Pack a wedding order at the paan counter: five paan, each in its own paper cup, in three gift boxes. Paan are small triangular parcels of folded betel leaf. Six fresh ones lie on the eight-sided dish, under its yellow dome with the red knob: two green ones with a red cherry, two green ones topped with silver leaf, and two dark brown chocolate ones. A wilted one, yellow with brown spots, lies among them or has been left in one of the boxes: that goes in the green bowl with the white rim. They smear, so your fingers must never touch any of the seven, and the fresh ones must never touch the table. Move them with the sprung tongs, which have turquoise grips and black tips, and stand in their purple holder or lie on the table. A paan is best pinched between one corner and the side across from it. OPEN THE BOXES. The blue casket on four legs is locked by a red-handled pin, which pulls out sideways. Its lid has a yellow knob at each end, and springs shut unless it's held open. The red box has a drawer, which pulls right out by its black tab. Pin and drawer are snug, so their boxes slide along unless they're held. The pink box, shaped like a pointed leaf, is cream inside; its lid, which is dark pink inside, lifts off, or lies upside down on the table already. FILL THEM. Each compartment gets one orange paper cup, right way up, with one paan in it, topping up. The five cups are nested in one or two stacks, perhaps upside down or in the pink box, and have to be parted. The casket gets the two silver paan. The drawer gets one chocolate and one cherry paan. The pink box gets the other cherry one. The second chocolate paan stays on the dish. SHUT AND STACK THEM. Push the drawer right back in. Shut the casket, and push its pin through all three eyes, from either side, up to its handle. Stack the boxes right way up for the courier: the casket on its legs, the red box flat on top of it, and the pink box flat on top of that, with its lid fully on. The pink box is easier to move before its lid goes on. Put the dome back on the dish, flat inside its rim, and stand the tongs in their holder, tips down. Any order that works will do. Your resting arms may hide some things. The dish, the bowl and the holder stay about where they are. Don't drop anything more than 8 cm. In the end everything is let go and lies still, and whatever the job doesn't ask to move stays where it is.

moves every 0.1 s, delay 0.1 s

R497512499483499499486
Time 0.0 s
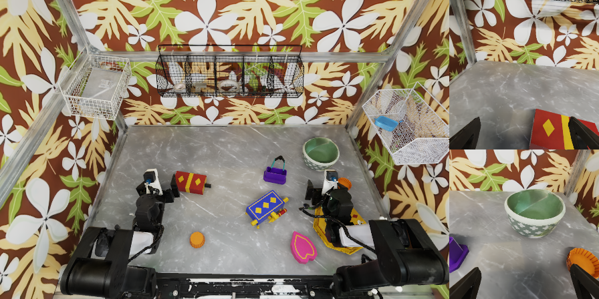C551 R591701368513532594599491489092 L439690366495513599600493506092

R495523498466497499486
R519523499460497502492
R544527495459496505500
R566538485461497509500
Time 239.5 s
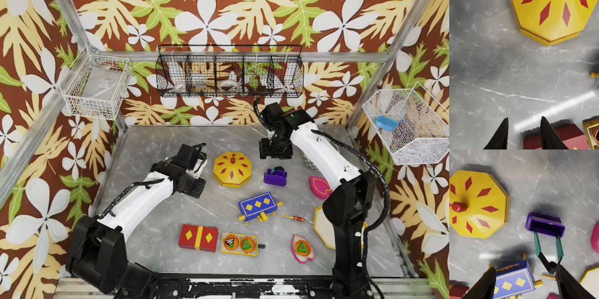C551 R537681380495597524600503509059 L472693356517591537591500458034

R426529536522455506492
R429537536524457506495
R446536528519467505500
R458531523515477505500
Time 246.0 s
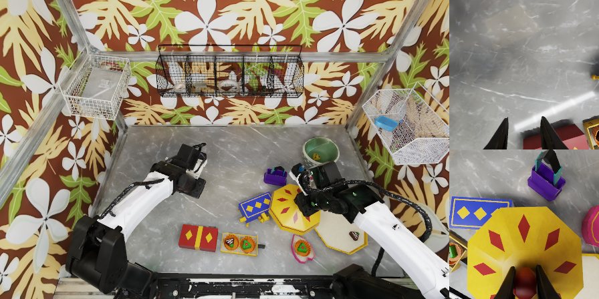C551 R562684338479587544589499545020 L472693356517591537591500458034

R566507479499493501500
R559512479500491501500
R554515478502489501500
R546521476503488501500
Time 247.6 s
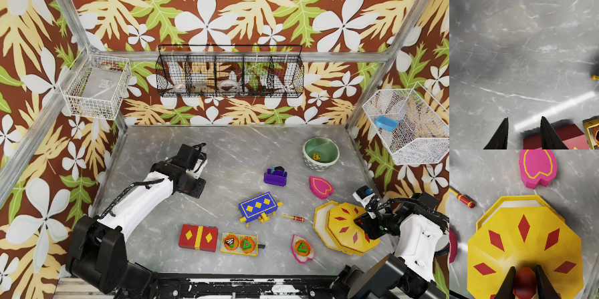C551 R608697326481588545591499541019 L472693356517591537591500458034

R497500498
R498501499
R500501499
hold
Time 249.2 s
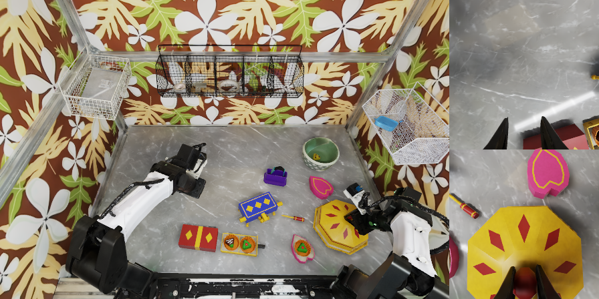C551 R604701331478587544590501543019 L472693356517591537591500458034

R506513504500501497500
R505513503499501497500
R505510503499501497500
R505506503500501497500
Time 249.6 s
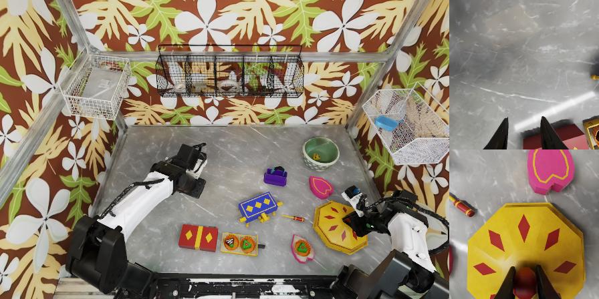C551 R604705331478587544591502542020 L472693356517591537591500458034

R505503503500501497500
R504502502
R504502502
R504502502
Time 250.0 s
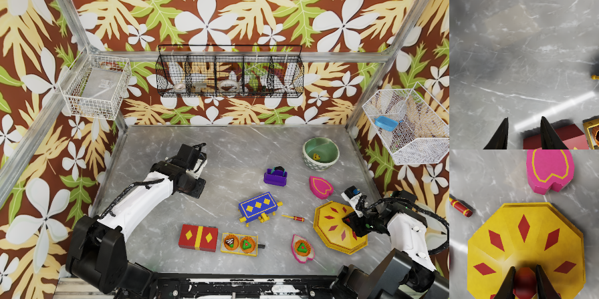C551 R604706331478587544591501542020 L472693356517591537591500458034

R504502502
R503501501
R502501501
hold
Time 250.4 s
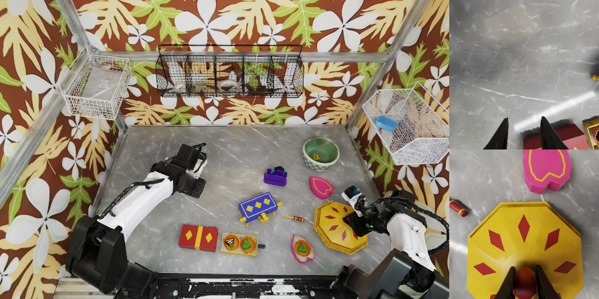C551 R605706331481588544591499542020 L472693356517591537591500458034

hold
hold
hold
R500500500499500500530 L517494493503508493500
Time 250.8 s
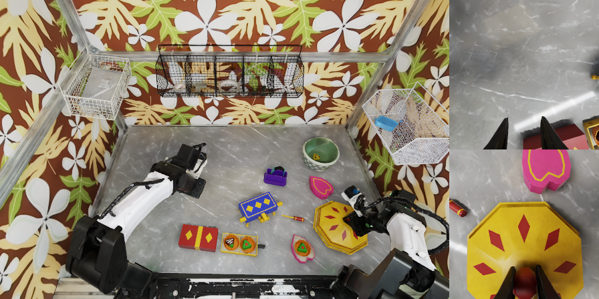C551 R605706332481588544591499542020 L472693356517591537591500458034

R500500500500500500530 L533489486506517487500
R499500499499500500518 L545490476509525481500
R499500498 L554490468510531478500
R501490496500500501500 L559498464512534475500
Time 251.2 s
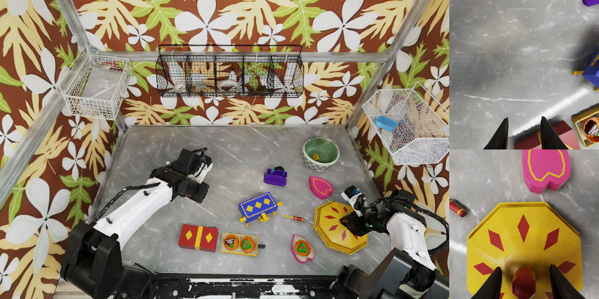C551 R605706332481588544591499542048 L480693351531588537584493446034

R504481494502501501500 L563504464513537474500
R503475491501500501500 L562514465514537474500
R502472490 L561516469515536473500
R499470488500497501500 L549513478514528477500
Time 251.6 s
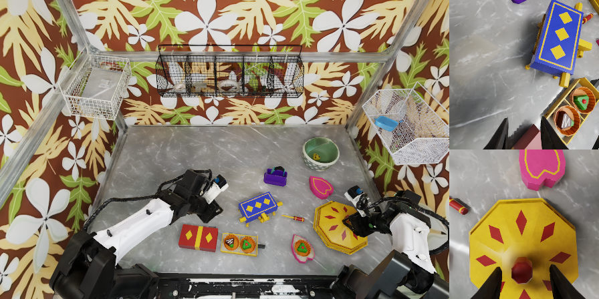C551 R606703330482588544592499540048 L495700337559576526559481422034

R498470485499497502500 L538511485511521482500
R484476494497486499500 L526499495509513487500
R470484503496476496500 L518491500508508490500
R456495510495466494500 L512489501506506492500
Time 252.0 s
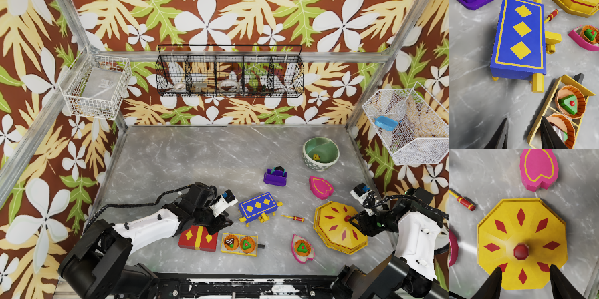C551 R606696328481589542589498545048 L504707332572567519542480412034

R455503512494464492500 L508493499504505495500
R456511514494463490495 L506496496502504496500
R457516516496463489495 L505498496501504497500
R458524519498463489490 L503499496501503498500
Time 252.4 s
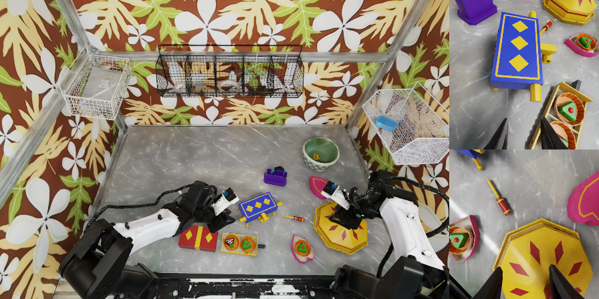C551 R588699332471593524563499578046 L506704333575563520539481410034

R460531520498464489490 L502500497
R470527516499472492490 L501501498
R479521512499480494491
R492508510502489496494
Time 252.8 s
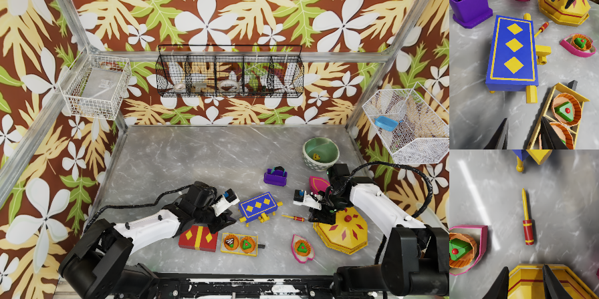C551 R574710334473596506530502595032 L506704332577561518537482409034

R498500508503494498500
R501496506503497499500
R501495505502497499500
R501496504
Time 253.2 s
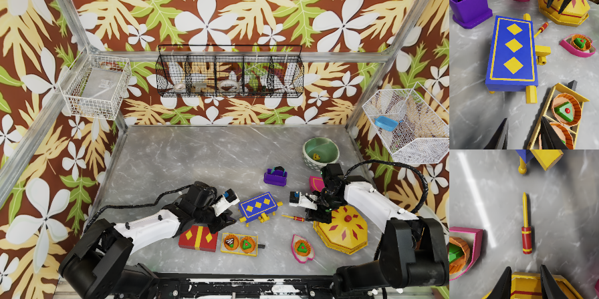C551 R573712336474596506526501597028 L506704332577561518537482409034

R501495503
R501496502
hold
hold
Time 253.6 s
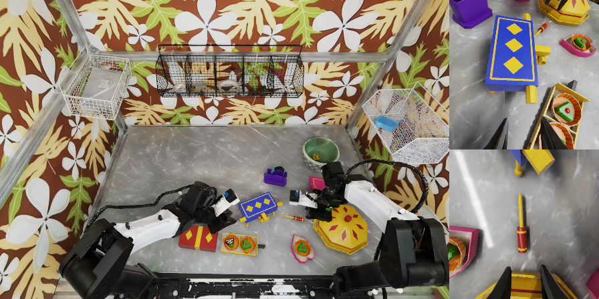C551 R573711337475596508524498597028 L506704332577561518537482409034

R500501498
R500501498
hold
hold
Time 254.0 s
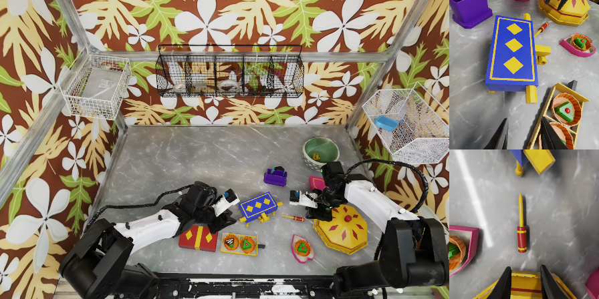C551 R573711337475596507523499597028 L506704332577561518537482409034

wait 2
R497511504501500500500 L508500499501497499500
R494522507503500500500 L517500499502495498500
R492528505 L522505502502495498500
R492530502 L522508509502495498500
R494526500500501500500 L517511513501495499500
